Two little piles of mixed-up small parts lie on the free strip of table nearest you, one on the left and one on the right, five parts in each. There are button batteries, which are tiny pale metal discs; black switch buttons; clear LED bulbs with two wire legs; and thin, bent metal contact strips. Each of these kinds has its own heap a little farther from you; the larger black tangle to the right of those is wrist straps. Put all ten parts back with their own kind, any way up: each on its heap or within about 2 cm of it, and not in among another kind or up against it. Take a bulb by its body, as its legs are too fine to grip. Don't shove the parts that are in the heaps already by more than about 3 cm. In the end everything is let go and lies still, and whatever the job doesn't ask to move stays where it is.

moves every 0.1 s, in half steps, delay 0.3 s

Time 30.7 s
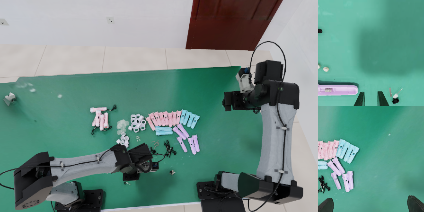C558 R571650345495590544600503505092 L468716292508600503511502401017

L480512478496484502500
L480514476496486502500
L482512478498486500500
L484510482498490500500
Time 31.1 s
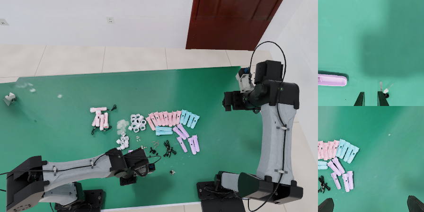C558 R571650345495590544600503505092 L465716289508600503520501402017

L487512487498492502500
L491518489498494504500
L491520489498494504500
L491520489497496506500
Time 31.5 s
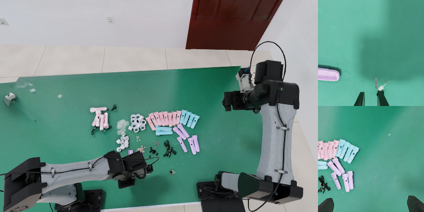C558 R571650345495590544600503505092 L463717287507600502524501403017

L489520489497498506500
L489518491
L489516491
L489516491
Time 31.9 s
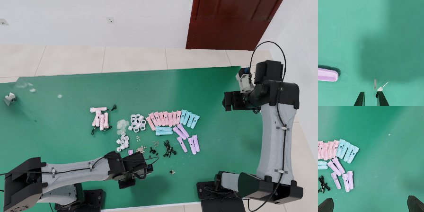C558 R571650345495590544600503505092 L464718287507600502526500403017

L489514491
L491512493
L494506495
L498504498
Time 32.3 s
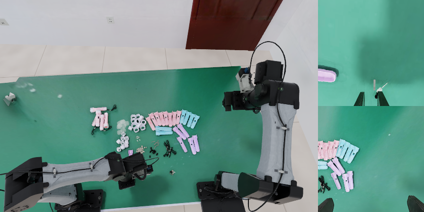C558 R571650345495590544600503505092 L463719286506600502526500403017

hold
hold
hold
hold
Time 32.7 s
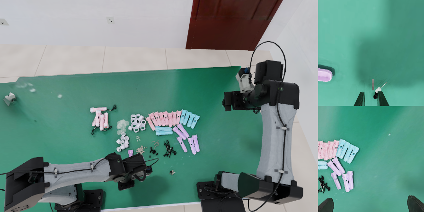C558 R571650345495590544600503505092 L462720286505600502526500404017

L500508498500500504500
L500516498497500506500
L498520498497500508500
L500510500
L502508500
L502510500500500502500
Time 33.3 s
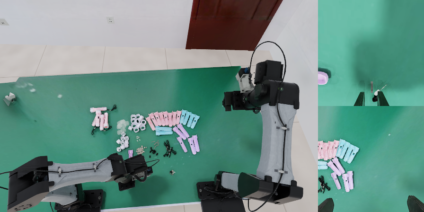C558 R571650345495590544600503505092 L462722285502600500526500404017

L500512498
L500510498
L502508500498500502500
L502506502
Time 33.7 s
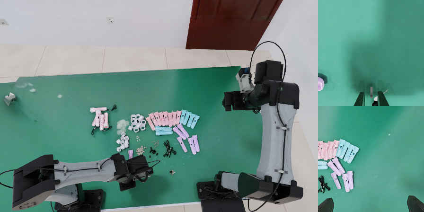C558 R571650345495590544600503505092 L462724285501600500526500403017

L502504502
L504502502
L502502502
L502502504
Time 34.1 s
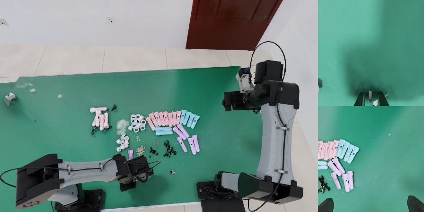C558 R571650345495590544600503505092 L462725285500600499526499403017

L502502502
L504502502
L502502502
L502502502
L502502502
L502502502
L502502502
L502502502
L502502504
L502502504
L502502502500500500495
L502502502500500500495
L502502502500500500494
L500502502500500502495
L500502502500500502495
L500502502500500502495
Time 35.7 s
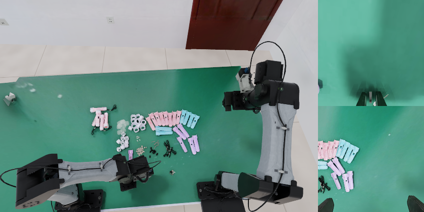C558 R571650345495590544600503505092 L463725285500600500526500403012

L500502502500500502495
hold
hold
hold
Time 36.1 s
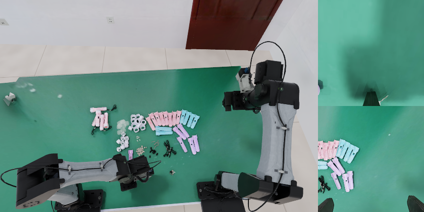C558 R571650345495590544600503505092 L463725285500600500526499403001

L498502500500500502507
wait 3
L502494502500500498500
L508486503503500494500
L517468510505502484500
L527452517508506477500
L541442540510512477500
L551444561512520479500
L554450569511520485500
L550464573509526493500
L547476577508528499500
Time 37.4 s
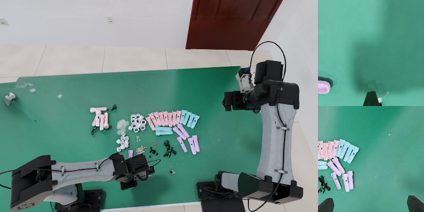C558 R571650345495590544600503505092 L467720289508600503523501403002

L546480585506530503500
L535480561506524501500
L537480562506524499500
L540478568506526501500
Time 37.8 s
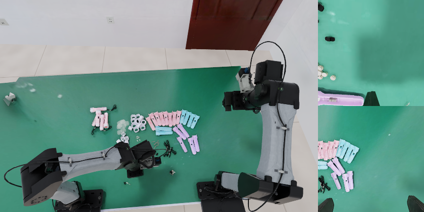C558 R571650345495590544600503505092 L474718301509599504514503401002

L548480585506526501500
L548480587504528500500
L546480587504530500500
L541480574504526498500
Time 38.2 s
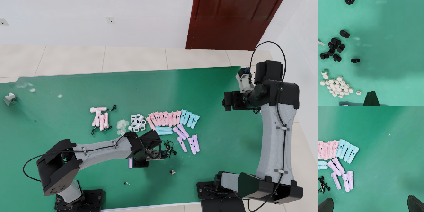C558 R571650345495590544600503505092 L481718311508600504503504400002

L541482574504526498500
L540482572504526500500
L533484561504522498500
L523494550502520500500
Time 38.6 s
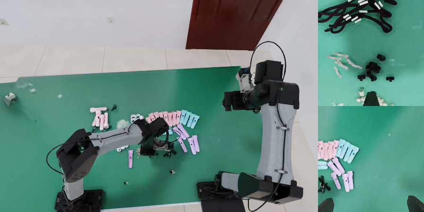C558 R571650345495590544600503505092 L487717322505600503492504400002

L518498544500518502500
L520502544500516502500
L513496533500512500500
L506498525500510500500
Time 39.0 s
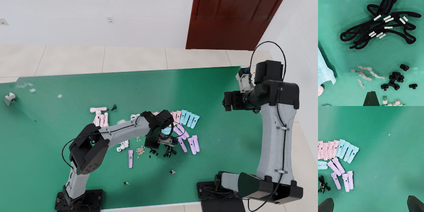C558 R571650345495590544600503505092 L492719330504600502483503402002

L502498518500508500500
L503502516500508500500
L501504514498508502500
L501496514
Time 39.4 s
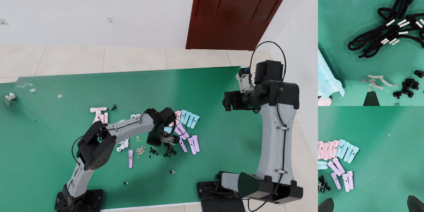C558 R571650345495590544600503505092 L493721332502600501478501402002

L501496514
L501496514500502500500
L499498512
L501498514
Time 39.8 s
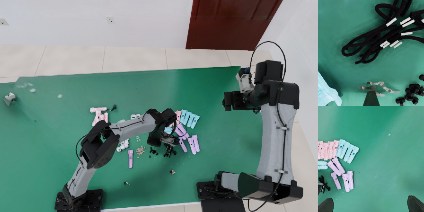C558 R571650345495590544600503505092 L493724332500600499475499403002

L499498512
L499498512
L497498512
L497498512
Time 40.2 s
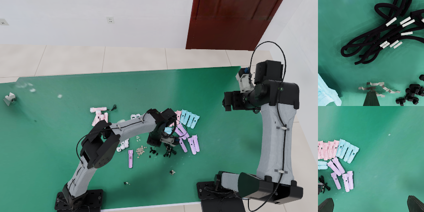C558 R571650345495590544600503505092 L493724332499600498475498403002

L497498512
L499498512
L499498510
L500496504
L502494500
L504494498
L504494498
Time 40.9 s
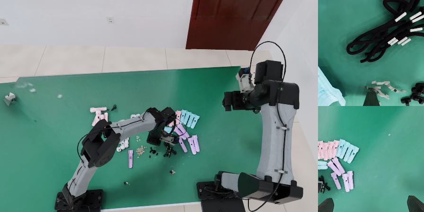C558 R571650345495590544600503505092 L492725334499600498475498403002

L504494498
L504494498
L504494498
L504494500
L502494500
L502494500
L502496500
L502496500
L502496500500500498518
L500496500500500498518
L500496500500500500510
L500496498
L502496500
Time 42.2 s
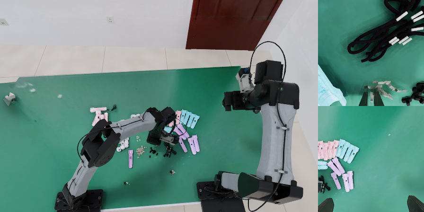C558 R571650345495590544600503505092 L492725334499600498475498403018

hold
L502486502502500496500
L504478502505500494500
L501458494507494491500
L493438483509486485500
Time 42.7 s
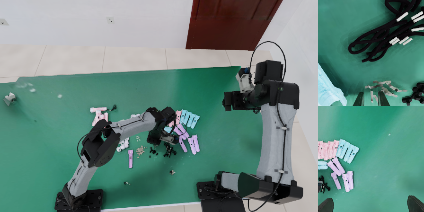C558 R571650345495590544600503505092 L492724334499600498475498403019

L474446459507476487500
L459466440503468488500
L451488423497466494500
L465502439494474497500
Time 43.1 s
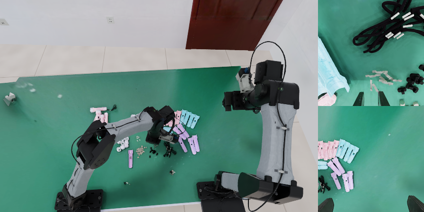C558 R571650345495590544600503505092 L491717333505600503479504402019

L465504439492472497500
L462506434494470495500
L449506419492468495500
L467502439494474495500
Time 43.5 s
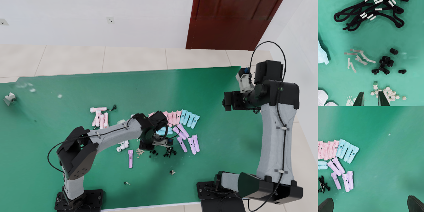C558 R571650345495590544600503505092 L485715324507600505492505400019

L465504439494472495500
L460510432494470495500
L447510417492466495500
L465506443494474495500
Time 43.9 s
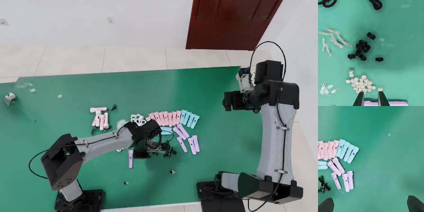C558 R571650345495590544600503505092 L478714315508600505504504400019

L465508443494472495500
L460512436492470497500
L454514430492470499500
L454510432492468497500
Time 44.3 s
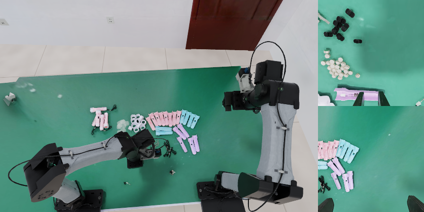C558 R571650345495590544600503505092 L472714305510599505516503401019

L452512429492466497500
L461512444494472499500
L464514451494474499500
L462518454494476503500
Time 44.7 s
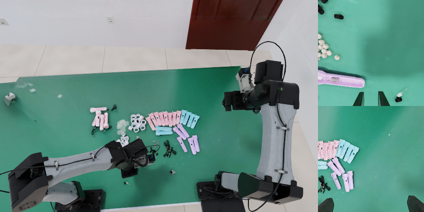C558 R571650345495590544600503505092 L465714295511599505528501404019

L460520454494478503500
L471518469494482503500
L472520473495484506500
L472522475495486508500
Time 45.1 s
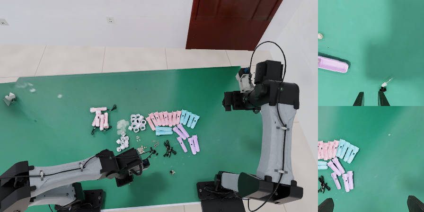C558 R571650345495590544600503505092 L461715288513599505537499407019

L470522473495486510500
L472520477495488508500
L476520482495490508500
L477524484495492510500
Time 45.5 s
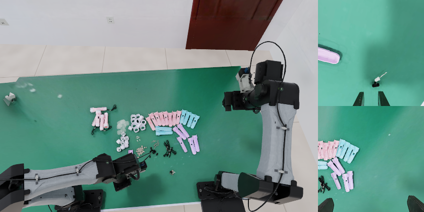C558 R571650345495590544600503505092 L459716285512599504542498409019

L479528486497492512500
L479530488497494512500
L479530490497494512500
L481526492497496510500
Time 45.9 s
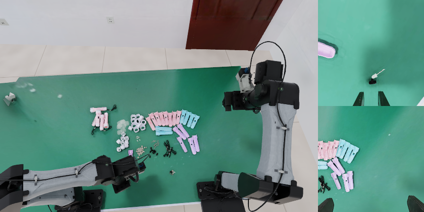C558 R571650345495590544600503505092 L459716283511599503545498411019

L483522492497496508500
L483520492497498508500
L485520493497498508500
L485520493497498508500
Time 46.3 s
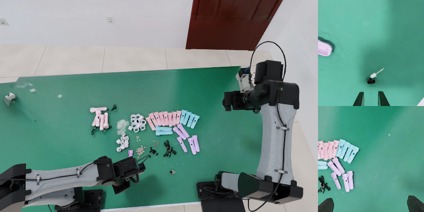C558 R571650345495590544600503505092 L458717283510599502546498411019

L486516495497498506500
L492510497
L498504498
hold
hold
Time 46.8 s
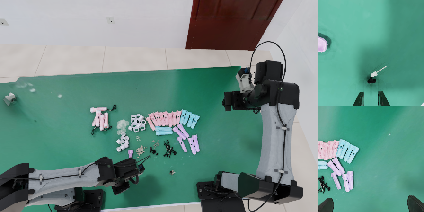C558 R571650345495590544600503505092 L456720282507600501547498412019

hold
L500508500500500504500
L500516500497500506500
L498518500497500508500
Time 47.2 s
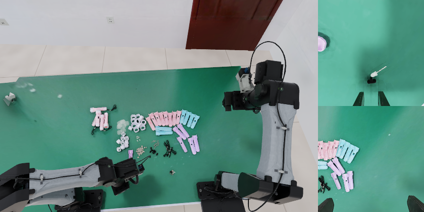C558 R571650345495590544600503505092 L456720282507600501547498412019

L498516500497500506500
L500516500497500506500
L500512500
L500508502
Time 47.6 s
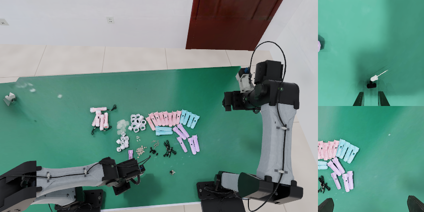C558 R571650345495590544600503505092 L456723282503600500547499412019

L502504502
L504504502
L504502502
hold
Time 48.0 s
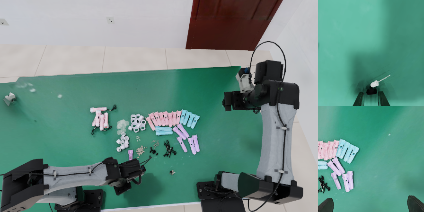C558 R571650345495590544600503505092 L456724282501600499547499412019

hold
L502498502
L504498502
hold
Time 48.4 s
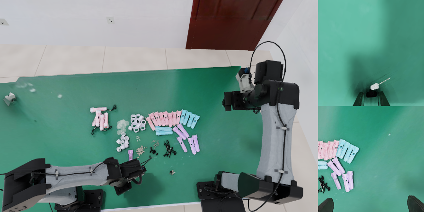C558 R571650345495590544600503505092 L456725282500600499547499412019

hold
L504498502
L504498502
L504498502
L504498502
L504498500
L504498500
L502498502
L502498502502500498489
L502498500502500498489
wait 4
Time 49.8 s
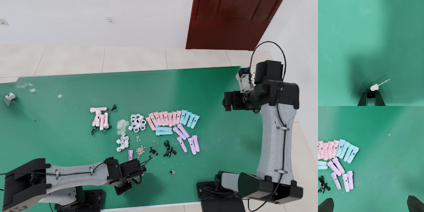C558 R571650345495590544600503505092 L456725282501600499547499412011

hold
hold
hold
hold
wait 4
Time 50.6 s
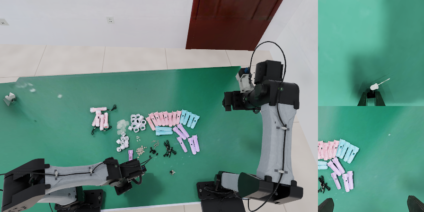C558 R571650345495590544600503505092 L457725282501600500548499412011

L504494502500500496500
L508486503503500492500
L515474507503496484500
L521464510506492480500
L538462526506480480500
L550460541503470484500
L547468538501474488500
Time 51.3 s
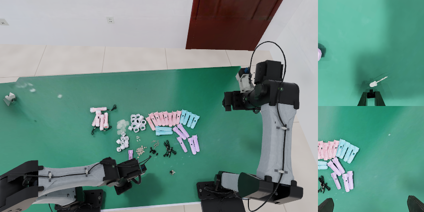C558 R571650345495590544600503505092 L459721283509600503548498412011

L550482551498468496500
L551494557494462503500
L546498550494466503500
L547498553494464503500
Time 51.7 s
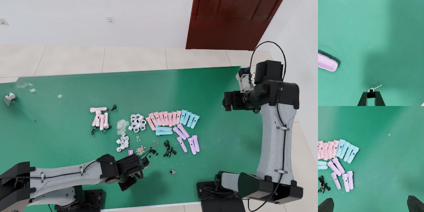C558 R571650345495590544600503505092 L466715288516598506558495418011

L549500557493462505500
L541502552493466505500
L541504554493464505500
L547502559493460505500
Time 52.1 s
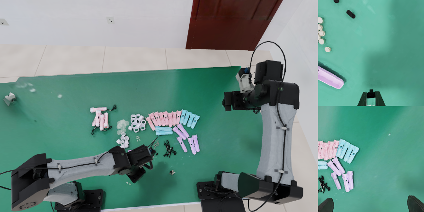C558 R571650345495590544600503505092 L475715296514599506571494430011

L541504552494466503500
L539508552493466505500
L537510552493466505500
L532512545493470505500
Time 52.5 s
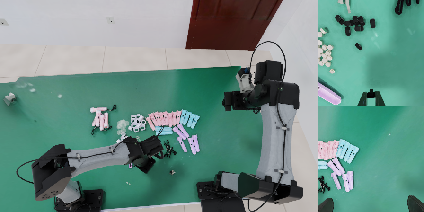C558 R571650345495590544600503505092 L484714304512599506582493443011

L521522538493472507500
L515528532491472509500
L515532532491474511500
L506526523493480509500
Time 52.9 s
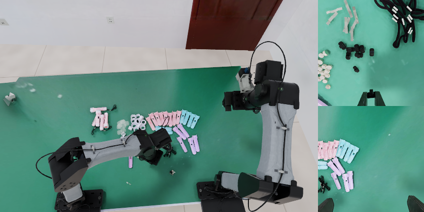C558 R571650345495590544600503505092 L490715310510599505589494455011

L501524516493484507500
L495524512493486507500
L493530511493486509500
L491532509493486509500
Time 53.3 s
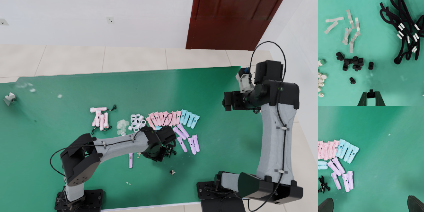C558 R571650345495590544600503505092 L492718312506600504593495463011

L491530509493490509500
L491528509493492509500
L491526509495494508500
L491522509495494506500
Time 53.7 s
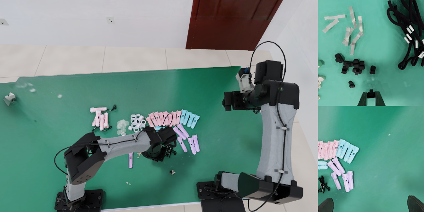C558 R571650345495590544600503505092 L492721312504600502595497468011

L491516509495494506500
L489516507495496506500
L491516509495496506500
L491516509495496506500
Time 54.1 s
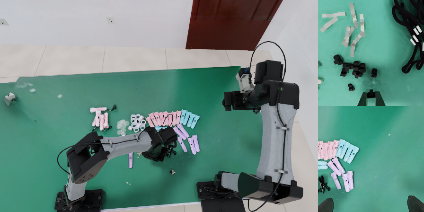C558 R571650345495590544600503505092 L492722312502600501595498469011

L495514508498496504500
L498506504
hold
hold
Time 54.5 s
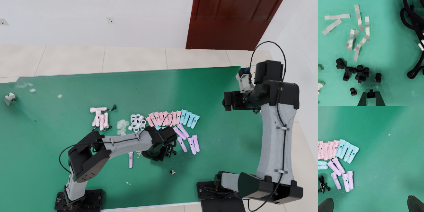C558 R571650345495590544600503505092 L491724313500600500596500470011

hold
hold
hold
L500500500498500500507
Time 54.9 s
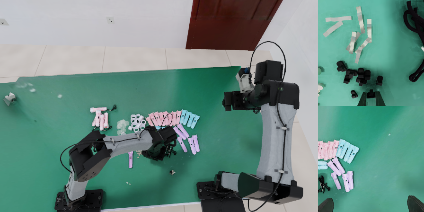C558 R571650345495590544600503505092 L491724314500600500596500471011

L500500500498500500507
hold
hold
hold
hold
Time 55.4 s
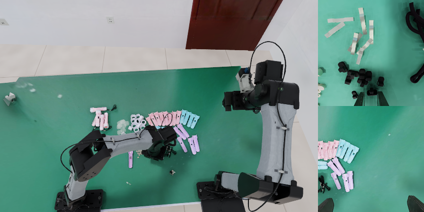C558 R571650345495590544600503505092 L491724314500600500596500471017

L502490500502502498500
L506480503505502494500
L506466501507516493500
L504454498509528489500
L497448490511544487500
L488444479511554487500
L473458467511560493500
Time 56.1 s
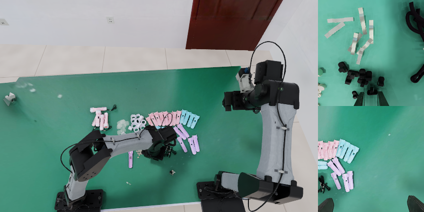C558 R571650345495590544600503505092 L491723314500600500595500468017

L469472465511562495500
L467482461510564497500
L468486459510564499500
L466486459510564499500
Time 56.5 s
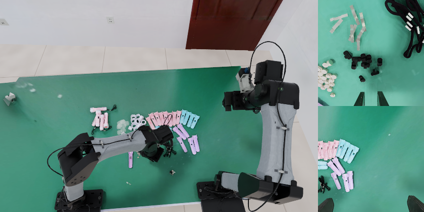C558 R571650345495590544600503505092 L487718311505600502585497447017

L465488461510566499500
L465488463510566499500
L465490463512566499500
L465490463512566499500
